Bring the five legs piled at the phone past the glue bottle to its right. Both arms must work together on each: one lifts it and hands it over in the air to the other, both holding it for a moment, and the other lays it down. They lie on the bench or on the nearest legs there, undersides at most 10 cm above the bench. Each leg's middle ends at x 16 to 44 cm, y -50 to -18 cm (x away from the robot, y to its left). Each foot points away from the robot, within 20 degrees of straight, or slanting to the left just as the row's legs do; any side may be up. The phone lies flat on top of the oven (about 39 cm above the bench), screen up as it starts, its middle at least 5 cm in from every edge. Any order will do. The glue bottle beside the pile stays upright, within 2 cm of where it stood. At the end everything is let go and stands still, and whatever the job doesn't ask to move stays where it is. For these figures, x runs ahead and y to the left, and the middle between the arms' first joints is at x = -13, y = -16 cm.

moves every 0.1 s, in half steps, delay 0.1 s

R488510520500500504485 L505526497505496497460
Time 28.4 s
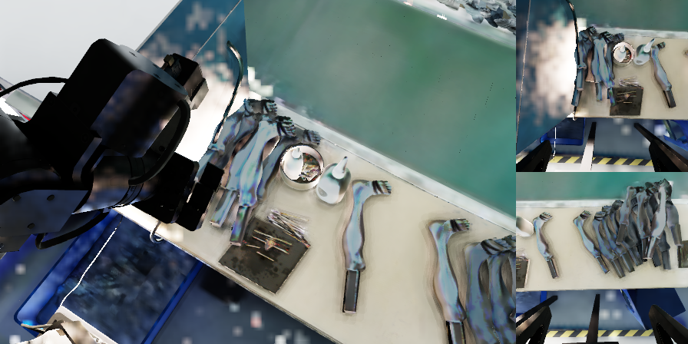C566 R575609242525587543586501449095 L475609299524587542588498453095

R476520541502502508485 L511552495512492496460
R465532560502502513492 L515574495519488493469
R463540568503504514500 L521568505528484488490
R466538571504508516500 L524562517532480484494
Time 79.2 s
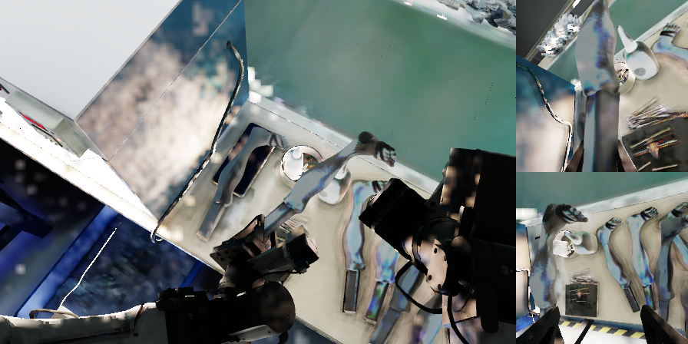C566 R546634291498588548577532445078 L503657295530540587559564450027

L555474472504504491490
L546476479504502491490
L539480485504500491490
L538480486504498491490
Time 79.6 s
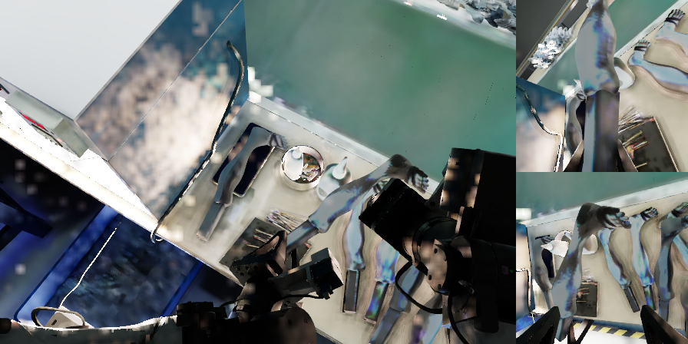C566 R546634291498587548577532446078 L510655289537541584554564445027

L538478487504498491490
L532478493504496489490
L525478496504496489490
L521480498504494489490
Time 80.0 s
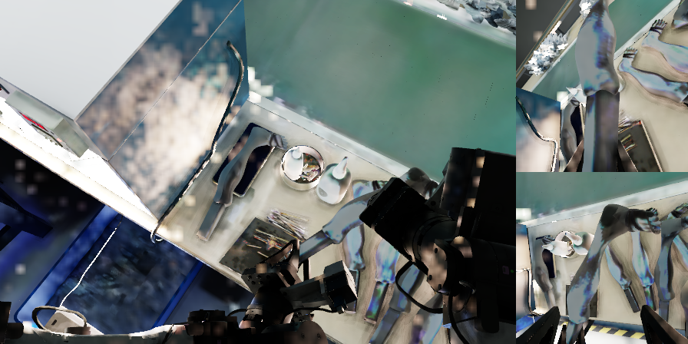C566 R546634291498587548577532446078 L514655286540541582552564443027

L524480499504494491490
L526480498502494490490
L524480499502494490490
L519480502504494489490
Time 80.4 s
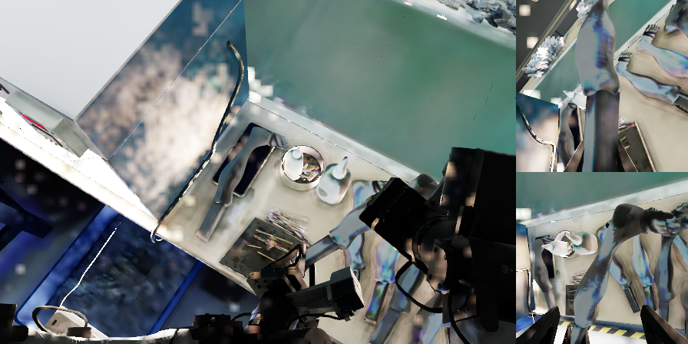C566 R546634291498588548577532446078 L517654284542541581551564442027

L516484505504494489490
L513486507504492489490
L513486509504492489490
L513484509504492489490
L513484509504492489490
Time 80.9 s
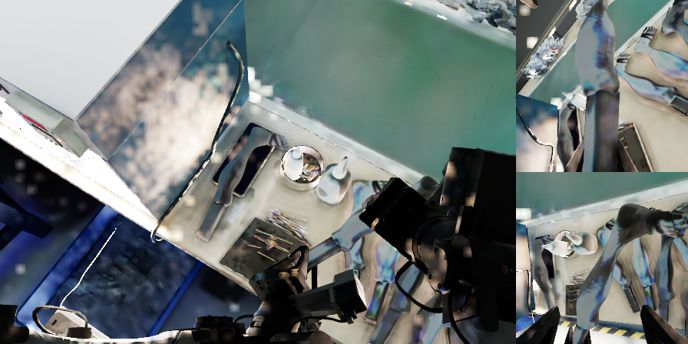C566 R546634291498588548577532446078 L517654283542541581550564442027

L511482508504492489490
L508482507504494489490
L504486504503496492490
L502494504
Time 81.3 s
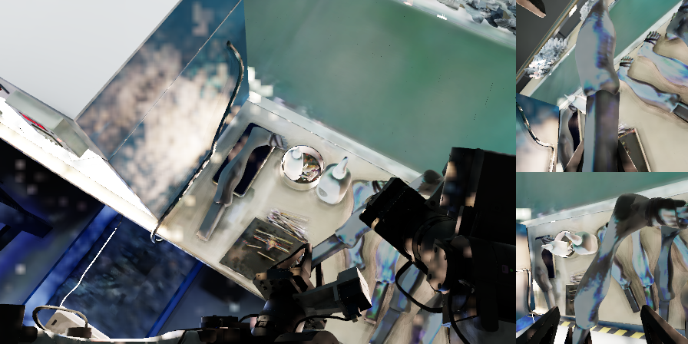C566 R546634291498588548577532446078 L519653284541539582554563444027

hold
hold
hold
hold
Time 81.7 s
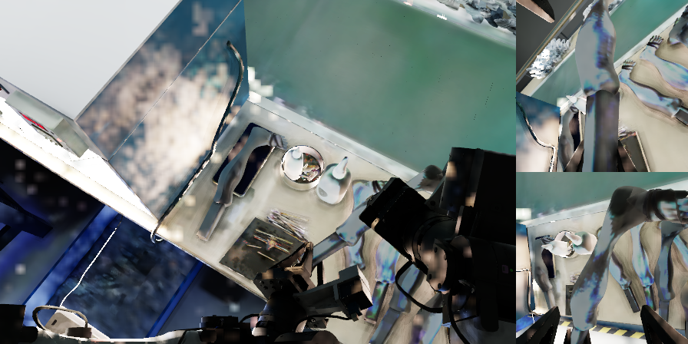C566 R546634291498588548577532445078 L519652284541537583555562445027

R495504503495508498500
R491508505488516495500
R484512508479526490500
R485518505472534485500
R487522502469542482500
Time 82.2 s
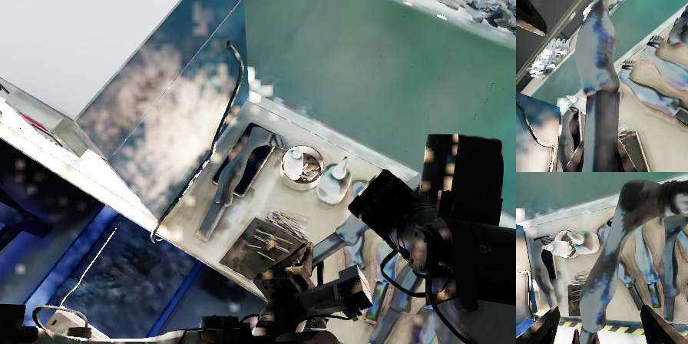C566 R541634294502590543574527439078 L519652284541537583555562445027

R493524495465548480500
R504544491466546481500
R515562490469542482500
R527574486475530486500
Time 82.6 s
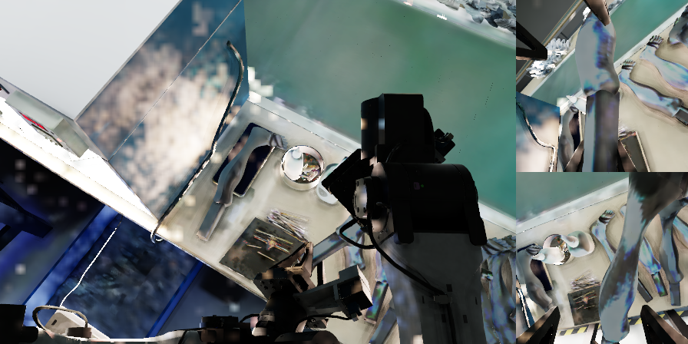C566 R537640298514595528563513424078 L519652284541537583555562445027

R531570491485520488500
R526542494493512490500
R521526494496508493500
R519508497498506492500
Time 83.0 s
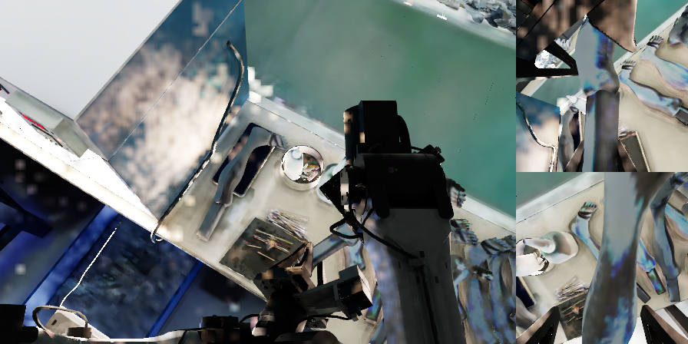C566 R539647297518596521558506419078 L519652284541537583555562445027

R517504494498504492500
R516502492496504493460
R515498490496504493460
R513498491497504495460
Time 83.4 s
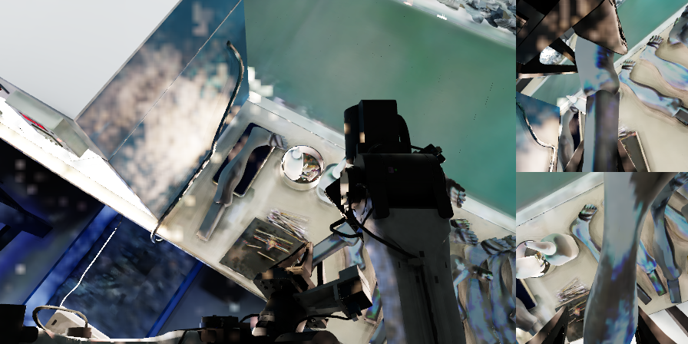C566 R539647297520596520558505418039 L518652285541537584556563445027

R512498496500504496460 L503502496
R512498496500504496462 L503502496
R512498496500504496462 L503502496
R512498496500502496462 L503502496
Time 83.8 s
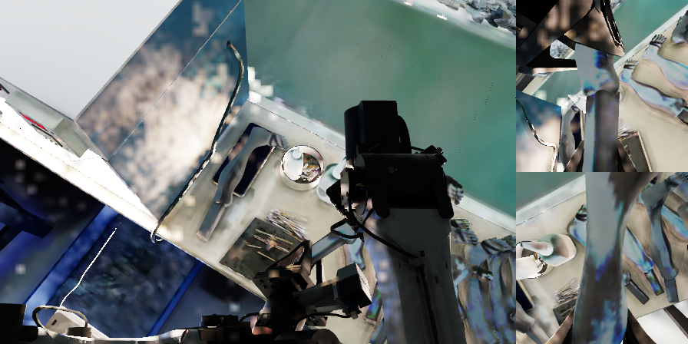C566 R540647297520596520558505418039 L518652285541537583556562445027

R512498496 L503502496
R510498497 L503502496
R510498497 L503502496
R508498498 L500502496498502501529
R508498498 L500500496498500501529
R504498500 L498500496498500501526
L495500503
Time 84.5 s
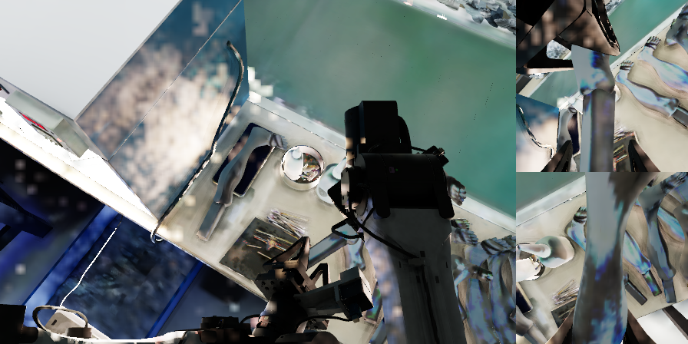C566 R540647296522596520557504418039 L520652283543538582554562443055

L492502506
L492500506
R505520509 L481492485
R512542519 L470482463
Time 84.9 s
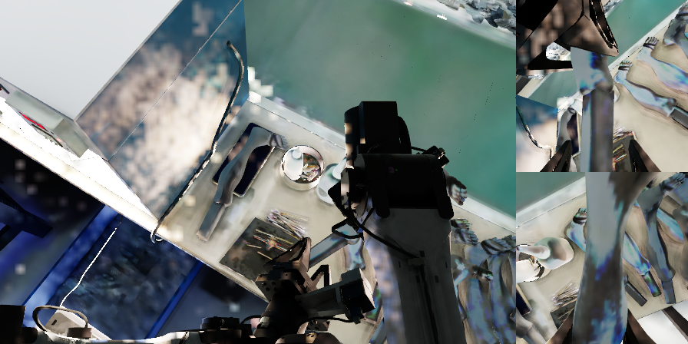C566 R541648296522596520557504418039 L519652283543539582554562443056

R516556519 L456474462
R520564517 L443466475503492496500
R523554511495486503490 L429492514495482491489
R523542506489474505490 L416524538489476488489
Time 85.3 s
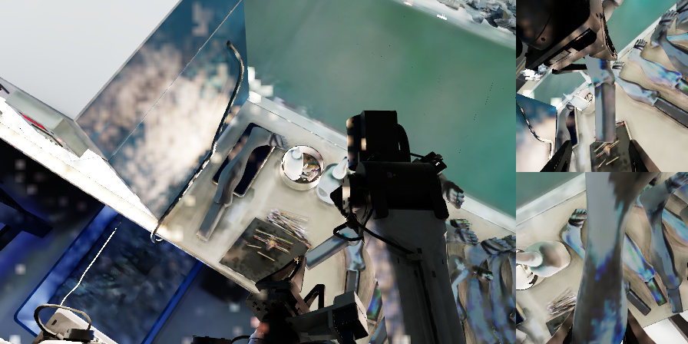C566 R543655297522596519557503418039 L515647276546539580555558440052

R519526506489472505490 L425542542489476492494
R515524499486466507490 L426550544486476489500
R512524496484460508490 L433548541479478481500
R507520496485464510490 L442540536481482480500
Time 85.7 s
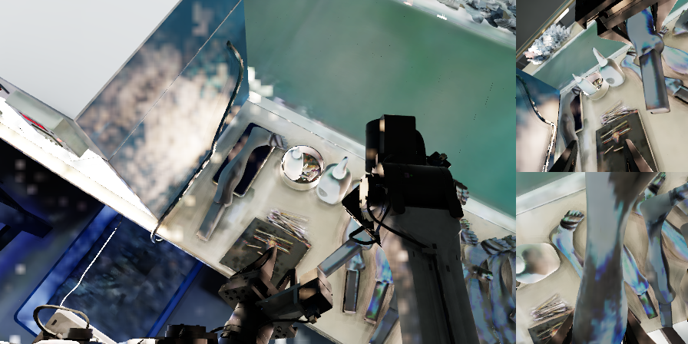C566 R548658297520597517567499426039 L504654282538543582564552443045

R511518495483462511490 L443540538479480477500
R511516495481458512490 L446540536478480473500
R506514495483464511490 L451538532480482479500
R508516489483462511490 L449540532479482477500
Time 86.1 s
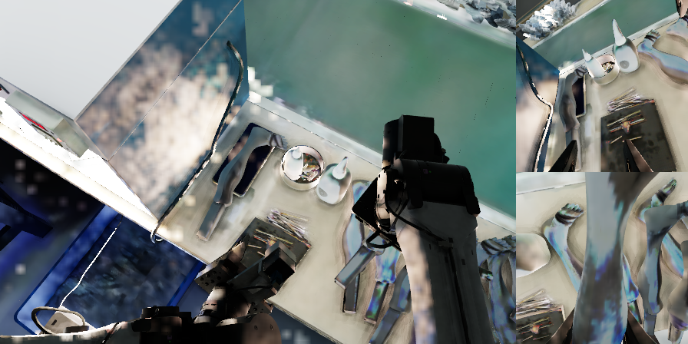C566 R552660296516598513578496437039 L495660289533548581574540446045

R509518487481458512490 L447542533478482473500
R505516488483462511490 L450540530481484476500
R509516491481462512490 L450542530481484476500
R510518488479460513490 L453542531479486472500
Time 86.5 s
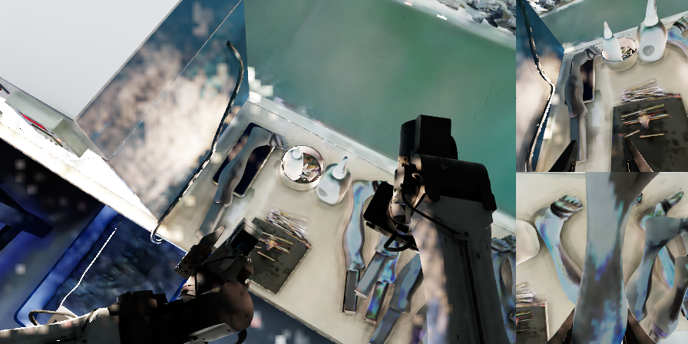C566 R555661295513599509586494449039 L487665293530553580582529450045

R505516488482464513490 L456538529482486478500
R507518483480462514490 L455538530481486476500
R506516481480462514490 L461536529480488474500
R504514487482464513490 L458536528481488476500
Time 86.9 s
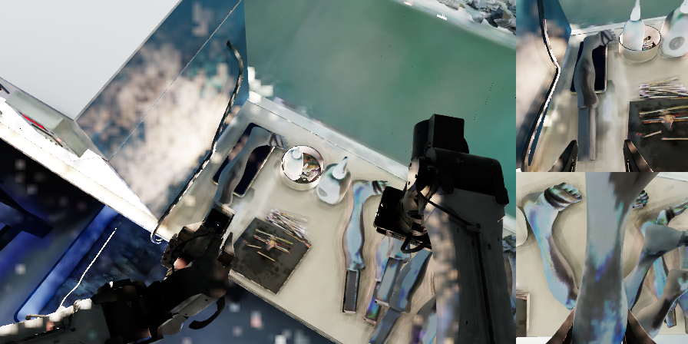C566 R558663294509600503594492466039 L478672300527558577590514458045

R504528485482466513490 L479524513488494481500
R501538484484470513490 L500510500495502487500
R499544485484474513490 L505504497500502491500
R495544489488480513490 L498504496
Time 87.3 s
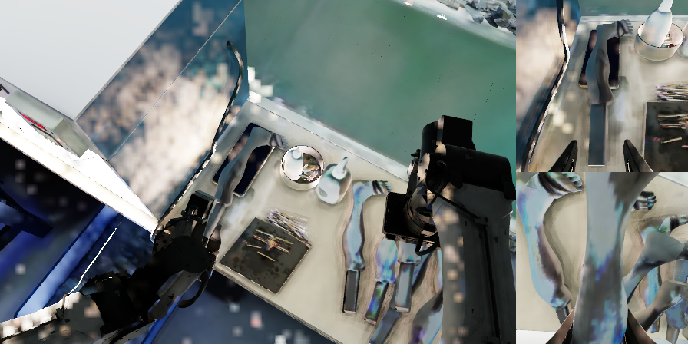C566 R561666293508600498597492479039 L476674302529560574591506460045

R491544491490488512490 L495506498
R489540492492492511490 L494508496
R489538496494494510490 L495506498
R489536496496496509490
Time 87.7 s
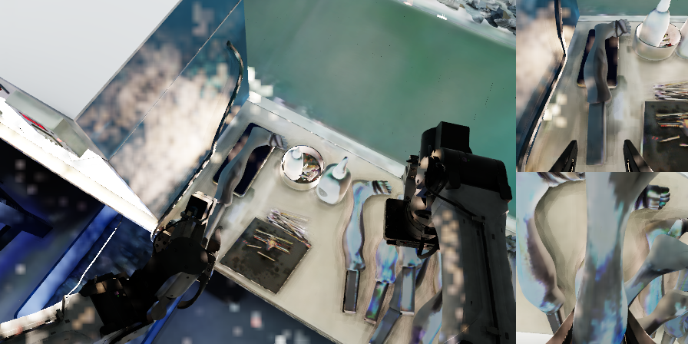C566 R561670292507600496598492484039 L475675301529560574591505460045

R489538496496498509490
R488536495496498509490
R489528496496498509490
R489522496496498509490
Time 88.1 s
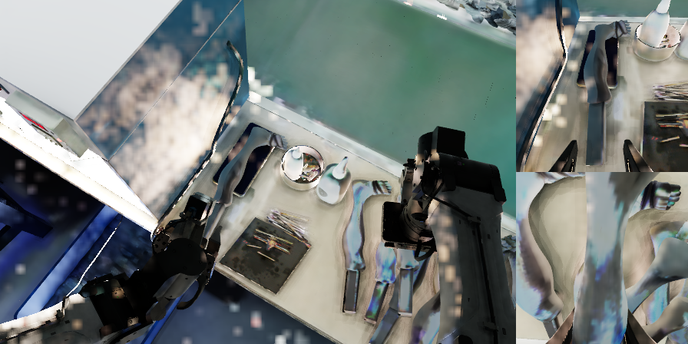C566 R561673292507600496598492484039 L475674302530560575591504460045

R489518496496498509490
R488518495496498509490
R488518495496498509490
R490518494494498510490
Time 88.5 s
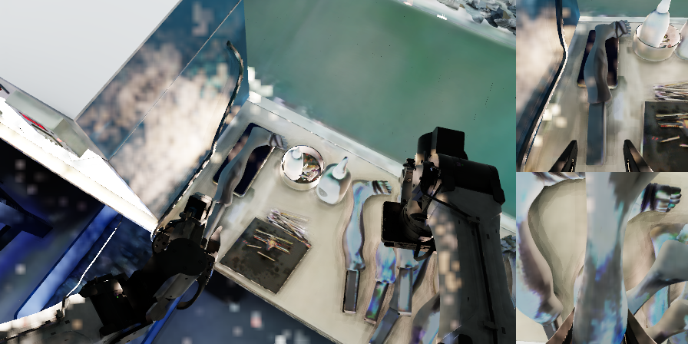C566 R561673292508600497598492484039 L475674302530560575592505460045

R490516494496498509490
R493510495496498506490
R496500496
R496498496
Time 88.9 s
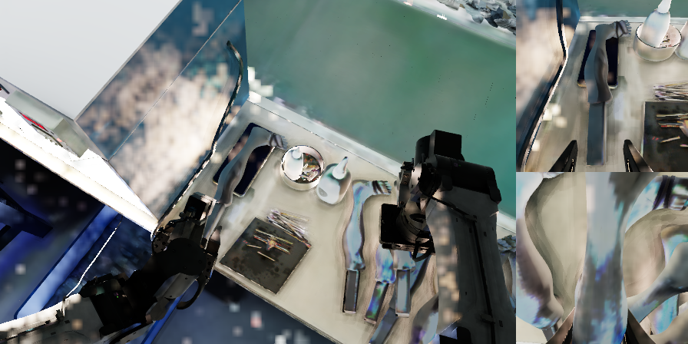C566 R560676292505600495599495485039 L475674302530560575592505460045

R498498496
R500498496
R500498496
hold
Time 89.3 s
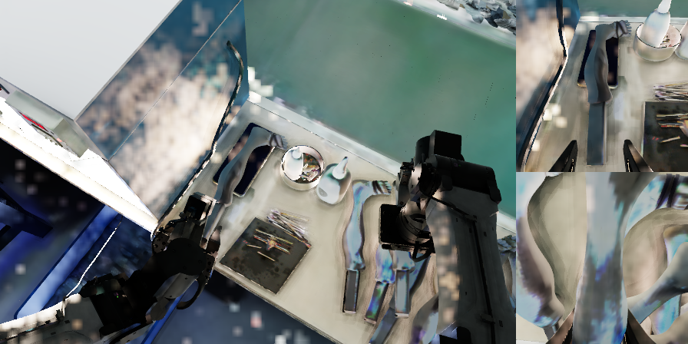C566 R560676292504600495599495486039 L475674302530560575592505460045

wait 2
R500496500
R500496500
R500496500
R500502500 L505500506501502497500
R500508500 L511502512504504494500
R501508502 L515512521506504490500
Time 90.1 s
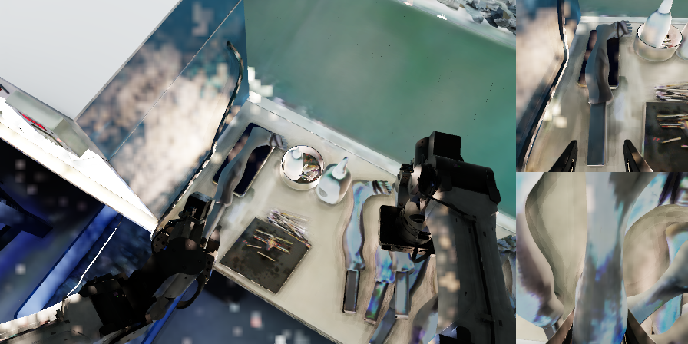C566 R560676291504600494599495486039 L475675302529559575592504461045

R499506503 L522520525507508492500
R499508503501500502514 L524524530509510491500
R499508503501500502510 L528518533511510490500
R499508503500500500509 L530518537512510492500
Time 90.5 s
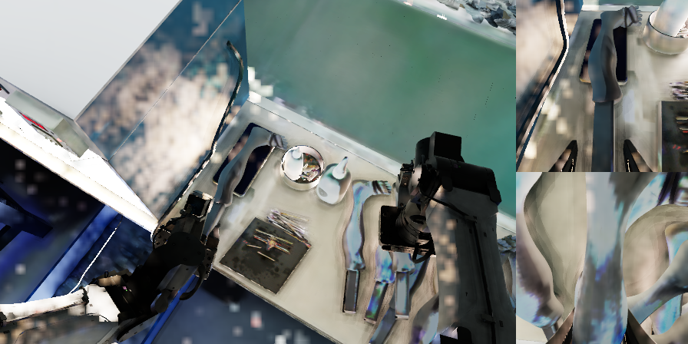C566 R560676291504600494599495485049 L474683305528561574592505461045

R500506504 L531518536510510493500
R500478504 L528504529508508494500
R500452504 L524496517505508497500
R494422505505504502531 L518496504502508499500
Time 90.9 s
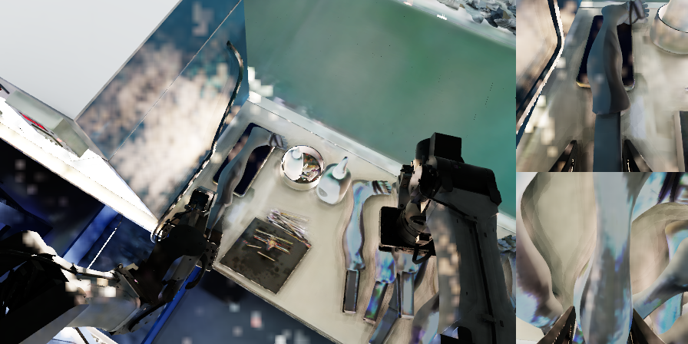C566 R560675291504600494599495485049 L475686309530559575592504461045

R488404504511510504531 L514496502502508499500
R484402495512512505517 L513496500502506499500
R474400493521522507500 L513494500502506499460
R469400496531528509500 L513492498502506499460
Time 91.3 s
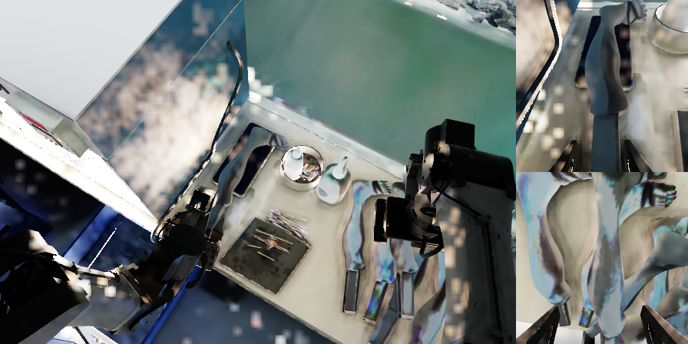C566 R559664292502600498598498481079 L475686309530559575592504460025

R463404498538534512500 L511494499502506499475
R462412506542538512500 L511494499502506499478
R462420514545540513500 L511494499502506499478
R464424518546540515500 L511494499502506499478
